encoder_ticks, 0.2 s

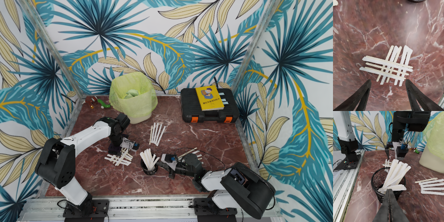R joints 42 77 6 58 -31 -10, 174 -36 106, 27 94 -22, 96 -27 3, 0. L joints -24 98 69 -61 0 77, 275 178 61, -2 1 -100, -98 22 2, 74. Camera -95 -62 877, 62 -2 -79, -2 -100 1
2523,2925,2115,2706,1695,1931,0,1770,3167,2836,1359,2047,2929,74

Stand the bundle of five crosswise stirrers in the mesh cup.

2523,2925,2113,2667,1696,1929,0,1775,3197,2881,1351,2046,2888,75
